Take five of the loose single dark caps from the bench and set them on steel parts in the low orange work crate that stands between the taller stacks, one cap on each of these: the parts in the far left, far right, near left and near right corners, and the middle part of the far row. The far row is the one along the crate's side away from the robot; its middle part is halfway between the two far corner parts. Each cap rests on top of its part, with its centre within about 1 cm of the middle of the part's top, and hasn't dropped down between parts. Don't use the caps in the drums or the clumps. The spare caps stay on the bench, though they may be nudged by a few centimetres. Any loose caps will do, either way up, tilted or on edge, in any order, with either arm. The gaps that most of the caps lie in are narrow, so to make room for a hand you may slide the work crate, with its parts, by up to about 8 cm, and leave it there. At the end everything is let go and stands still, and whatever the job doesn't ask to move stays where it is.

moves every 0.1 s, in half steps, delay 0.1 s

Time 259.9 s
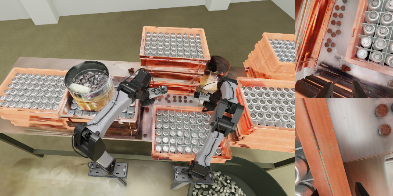C557 R589724377472596499529509595041 L507683368544582536522529407026

R501494503501500498500 L479496462494500500500
R498500499500500500500 L481500462494500500500
L480504464491500501500
L481504467491500501500
L487508475491500501500
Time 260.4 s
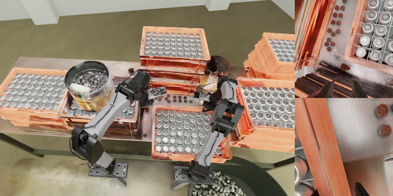C557 R589724377472596499528509595041 L506681367545581537523530407026

L490514480491500503500
L494514485491500503500
L497508491493500502500
L500504494
hold
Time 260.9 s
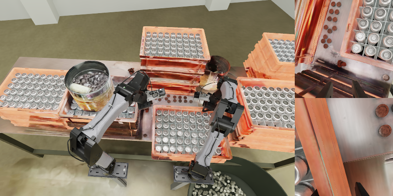C557 R589724377472596499528509595041 L504683364543583534522527406026

L504500501
L504498501
L504498501
L503498503
L503498503
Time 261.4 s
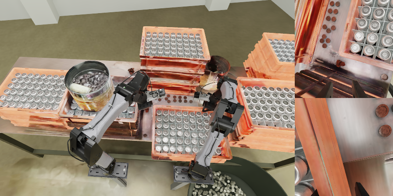C557 R589724377472596499528509596041 L504683363543584534522526406026

L503498503
hold
L503500503
hold
L508498513503500499500
L519498532507500498500
L524498542509500499500
L521496538509500499500
L517490531509500497500
L513484525512500496500
L511484523512500496500
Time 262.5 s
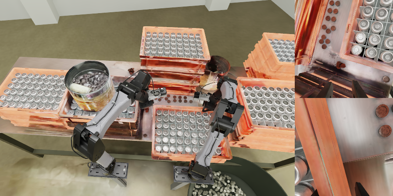C557 R589724377472596499528509596041 L505685366543584532522525406026

L510486522511500497500
L510486520509500497500
L509488518509500499500
L506492515507500498500
L501498509
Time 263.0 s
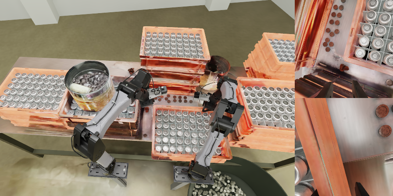C557 R589725377472596499528509596041 L507683368545582535523528407026

L499502504
L497504501
L497506501
L496506499
L498506499
L498504499
L499504497
L499504497
L499504497
L499504497
R497476495497502497500 L499504497
R495454490496502494500 L499504497
R496430499498502493500 L499504497
R495404503499500491500 L499504497
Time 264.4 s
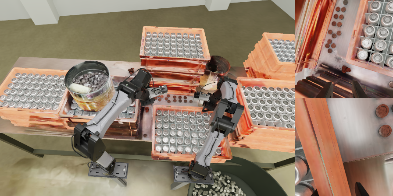C557 R589724377472596499528509595041 L507682369545581537523529407026

R497416501500500494500 L499504497
R496442499 L499504497
R494470481492500498500 L499504497
R492476474490500499500 L499504497
R492476474490498499500
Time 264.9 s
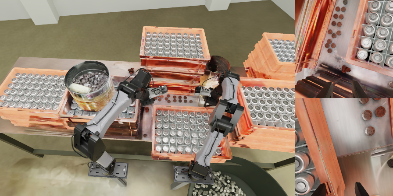C557 R589715380475597503529504596041 L507682368545582536523529407026

R491478476492498499500
R494478479492498499500
R497482482494500498500
R500484487
R501492490
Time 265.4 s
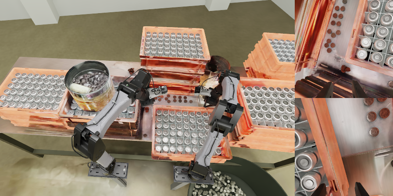C557 R588713378474597500529508595041 L507683368545582536523529407026

R500498494
R501502498
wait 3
R494492523508500501500 L491490489499498497500
R489484545515500501500 L480482477496496492500
R479472603538500506500 L460472455492492485500
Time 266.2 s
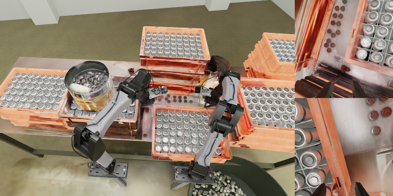C557 R588712377476597500529507595041 L507683368545582536523528407026

R468470649557502512500 L441460435492488479500
R462530649555504526500 L426452404489482469500
R461592637544506538500 L418456383485478463500
R468644597525506540500 L417472368477474461500
R476666572513508536500 L418482359474472458500
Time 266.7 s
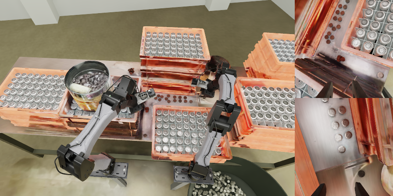C557 R582710395469592524530486594041 L492677356550576542536525410026

R483642553510506527500 L427496356473472460500
R485612546512504521500 L432506354475470460500
R487584540512502514500 L451512366478476465500
R486574529508502513500 L464516379480482470500
R488560523505500510500 L474514405483486475500
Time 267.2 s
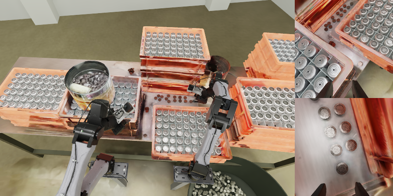C557 R579730399460588525535489593041 L475675333555566551559513420026

R487550519503500509500 L477512429483486480500
R488542517503500509500 L492510449484494484500
R489540515503500511500 L509506459489506488500
R490540511503500511500 L522500465493514489500
R490540511501498511500 L520498471495512490500
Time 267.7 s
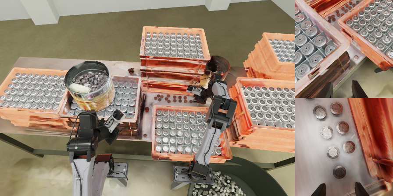C557 R579733400460588527535488593041 L469677325552565555570505428026

R493536508499500508500 L516496476497508491500
R496520505 L516496478497508491500
R498502506 L513496481498506493500
R501494504 L508498488497504495500
R502496501 L504498495
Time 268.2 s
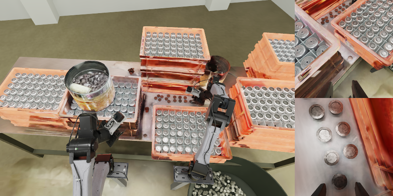C557 R577738401456586526536490593041 L471677322557564551566501425026

hold
hold
hold
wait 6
R497506501500500500494
R496514501498500499494
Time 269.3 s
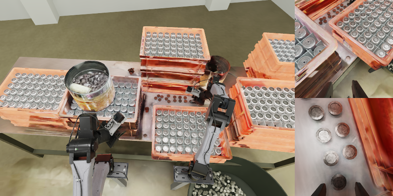C557 R577738402456586527536489593040 L472677322558564551566500424026

R494518500
R494524498496500501500
R492528498494500500500
R490532499494498500500
R490538499492498499500
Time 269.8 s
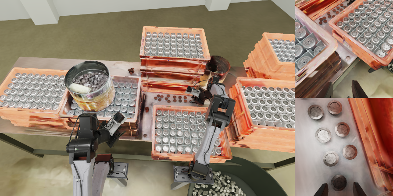C557 R577739402456586527536490593036 L472677322558564551566500424026

R492534499492498499500
R494526498
R497516501
R501510504
R501510504
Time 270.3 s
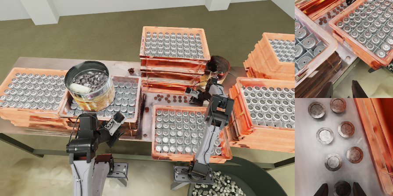C557 R576742401455586524536492593036 L472677322558564551566500424026

R501510504
R501510504
R501506504
R503502503
R504502501
R503502499
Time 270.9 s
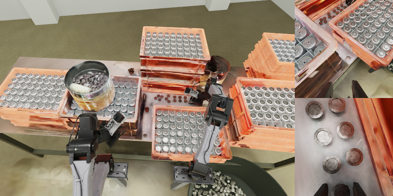C557 R575743402456586524535492593036 L472677322558563551566500424026

hold
hold
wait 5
R501502498500500500478
R501502498500502500478
R501502498500500500489
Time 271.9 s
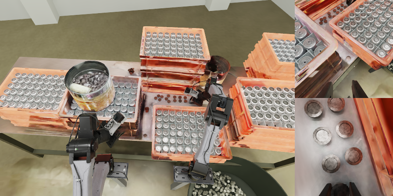C557 R576743402456587524535492593024 L471677322558564551566500425026

R498502499500500500492
R499502497499500502492
R499502497499500502492
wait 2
R497482495
R496462492
R494426492
R492390491502498501490
R483344482511496499490
R474306477520494496490
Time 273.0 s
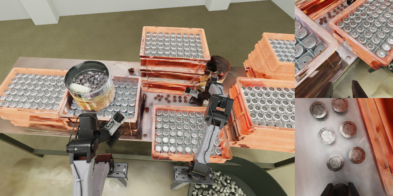C557 R575740400456587522535495593022 L471677322558564551566500425026

R452306440523494495490
R432336404518494497490
R421396369502500501490
R425436364495506503490
R441468379492510504490
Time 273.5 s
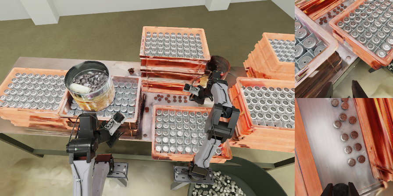C557 R566713386457586528533485593022 L471677322558564551566500425026

R455480401494512504490
R469488433499512502490
R477494455502510501490
R486496479506506500490
R492496493508504501490
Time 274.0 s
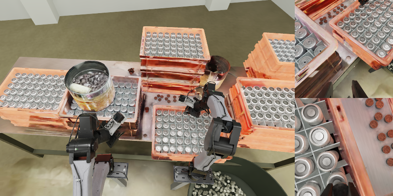C557 R557716366456587521538496593022 L471677322558564551566500425026

R497496503511502499490
R498494506511502499490
R498492506511500499490
R498494506509500499490
R498494506509500499490
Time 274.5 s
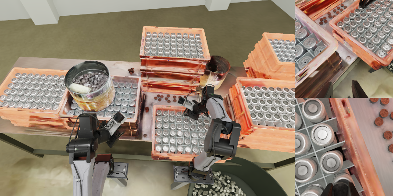C557 R557719365457587522539496592022 L471677322558564551566500425026

R498494506509500499490
R498494506506500500490
R498492506506500500490
R498492506506500500490
R498492506506500500490
R498494506506500500490
R498492506506500500490
R498492506506500500490
R498492506506500500490
R498492506506500500490
R498494506506500500490
R498494506506500500490
R498492506506500500519
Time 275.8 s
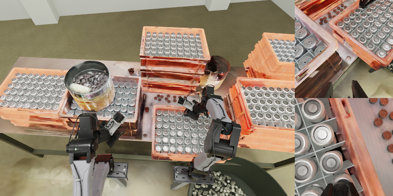C557 R557719365457587523539495592022 L471677322558564551566500425026

R498494506506500500519
R497480503504500501513
R494468494
R492448510505500504500
R492426531513498506500
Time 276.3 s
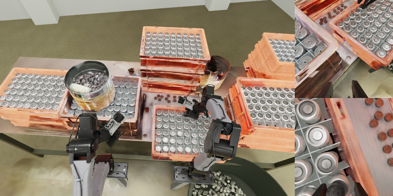C557 R557718366457587525539493592039 L471677322558564551566500425026

R483416583528494511500
R475422622540490519500
R458456646540484526500
R453484662539482528500
R442522651530478525500
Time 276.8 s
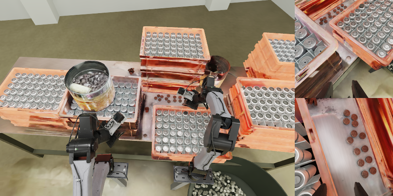C557 R554711383452580536536481591039 L471677322558564551566500425026

R432546638522476522500
R432570591513480517500
R436580553506484513500
R451566526505490510500
R463558515503494509500
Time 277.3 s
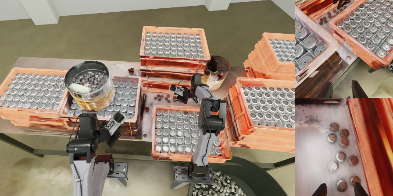C557 R543728401442574533527480594039 L471677322558564551566500425026

R474548508501496509500
R479540508501496509500
R482520509502496507500
R485506508502498507500
R487498508502498507500
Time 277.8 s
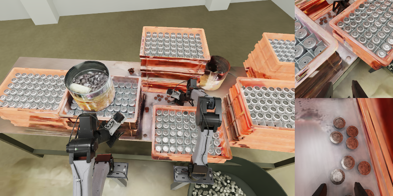C557 R540737401441574531526481595039 L471677322558564551566500425026

R489498507502498507500
R490498505502498507500
R491498503502498507500
R491498501500498506500
R492500499498498506500
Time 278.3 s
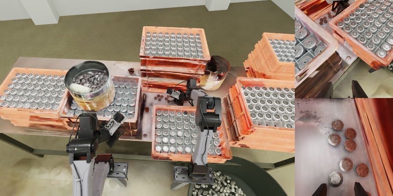C557 R540737402440573532526480594039 L471677322558564551566500425026

R494500500
hold
R499494504
R501494504
R503494505
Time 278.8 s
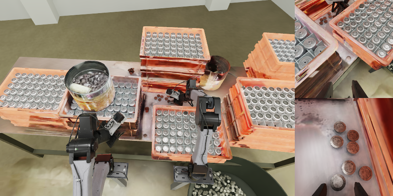C557 R539737401438572531526481595039 L471677322558564551566500425026

R503494505
R501496503
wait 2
R501502496
R497510497496502499495
R495518496494504500495
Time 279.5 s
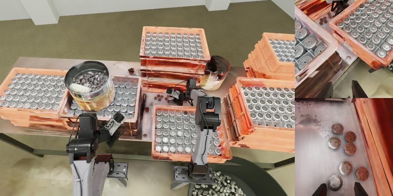C557 R539737402438572532526480595038 L471677322558564551566500425026

R493524496494506500500
R493528496492506499500
R495526496494506498500
R494528498495506496500
R496528499495508496500
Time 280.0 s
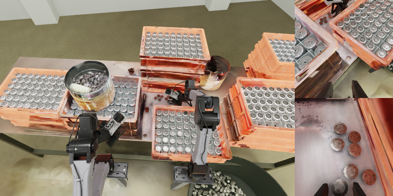C557 R537739401438572529528486595035 L471677322558564551566500425026

R500528500497506495500
R504524501497506495500
R508522501500504494500
R508518501500504494500
R508516501502504494500
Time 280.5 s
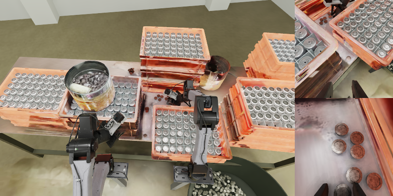C557 R535741401437573528530489595035 L471677322558564551566500425026

R508514501502504492500
R508514501502504492500
R506512500502502494500
R504508501
R504506499
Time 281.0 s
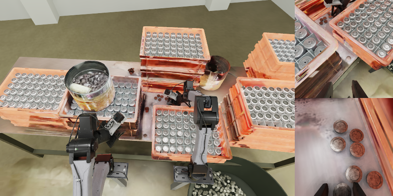C557 R536742401439573529531488594035 L471677322558564551566500425026

R503506497
R504506495
R504506495
R504506495
R504506495
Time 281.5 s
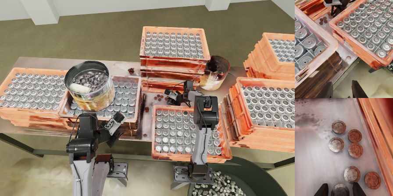C557 R536742402439573530531487594035 L471677322558564551566500425026

R504506495
R504506495
R504506495
R502506494499500497479
R502506494499500497479
R503504497499500497489
R504504499499500497492
R503486497497500497492
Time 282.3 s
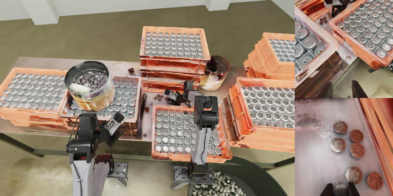C557 R536742401438573530531487594023 L471677322558564551566500425026

R504468495497500497492
R503450497
R504432501
R503434503
R498434508
R496434511509498505490
R493432515511498506490
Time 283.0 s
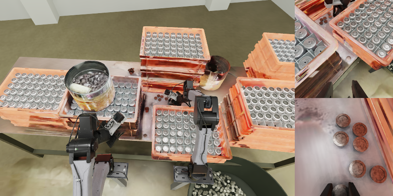C557 R537742399442577527531491594023 L471677322558564551566500425026

R492432516513498506490
R492434516513498506490
R492440516512498508490
R492460512508498507490
R491482503502498507490
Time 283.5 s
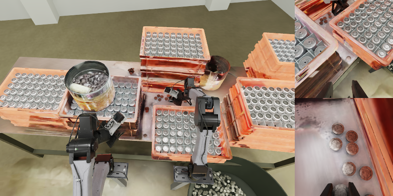C557 R537735401442576531531486594023 L471677322558564551566500425026

R492500498498498506490
R495502496
R498504499
R500504500
R500504500
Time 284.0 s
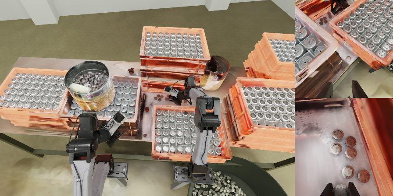C557 R536733401440574530531486594023 L471677322558564551566500425026

R502506501
R502506501
R502506501
R500506500
R500506500
R500482500501500498490
R500458500506500496490
R492406499517498493490
R482358496527496488490
R457342463532494487490
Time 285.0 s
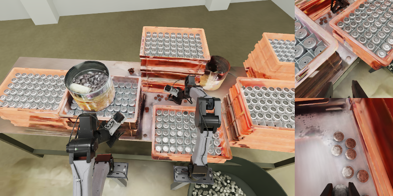C557 R536728401440574531530485594023 L471677322558564551566500425026

R438356431527494488490
R430424386506494494490
R434488362486498498490
R449534372473502499490
R462546391471504499490
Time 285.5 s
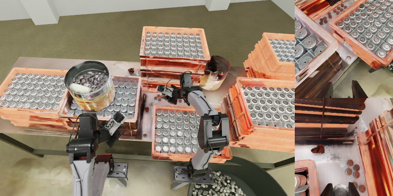C557 R521705384437570534521473594023 L471677322558564551566500425026

R477538423479506499490
R484534440484508499490
R493532462490508497490
R497530478497506497490
R502526494501506496490
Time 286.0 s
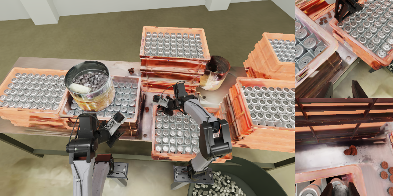C557 R515712368436573522520488597023 L471677322558564551566500425026

R504524501505506497490
R504520506507506498490
R504522506506506496490
R504516508506504496490
R504512508506504496490
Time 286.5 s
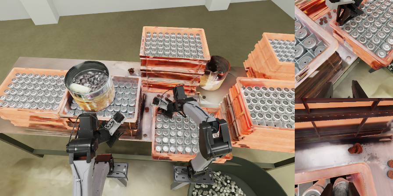C557 R515716367436574521521490597023 L471677322558564551566500425026

R504512508506504496490
R504512506506504496490
R504512506504504495490
R504514506504504495490
R504510506503504497490
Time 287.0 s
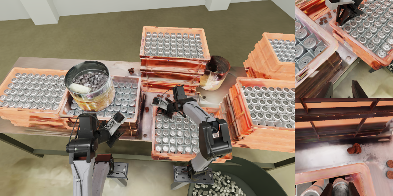C557 R515716367436574522521489597023 L471677322558564551566500425026

R503508503
R501504503
hold
hold
hold
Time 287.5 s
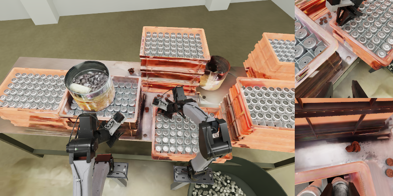C557 R515718368438574524522487597023 L471677322558564551566500425026

hold
hold
R501498498500500500518
R501498498500500500518
R501498498500500500513
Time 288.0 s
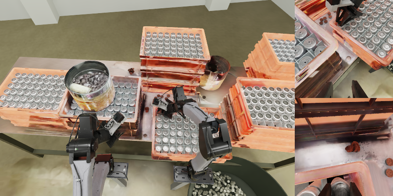C557 R515718368438574524522487597033 L471677322558564551566500425026

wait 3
R501486496
R500474494498498499500
R511458504
R523446514499496497500
R555444543504494495500
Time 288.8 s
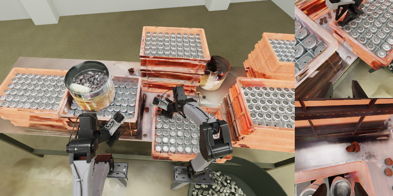C557 R516715368438574524522487597039 L471677322558564551566500425026

R587456562506492496500
R615480572502490494500
R621506567495486496500
R622520557492484499500
R622520551491482503500
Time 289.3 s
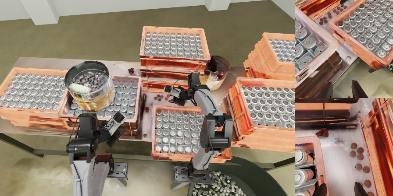C557 R536706385442575532524478595039 L471677322558564551566500425026

R627528550492484506500
R627538550493488508500
R620570544492494512500
R613594541489498513500
R568616522486500517500
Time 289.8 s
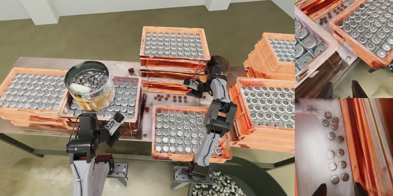C557 R565712401444576533524476594039 L471677322558564551566500425026

R529624507486498518500
R489606496488496517500
R472592497493494515500
R465578497494494513500
R463566496494494513500
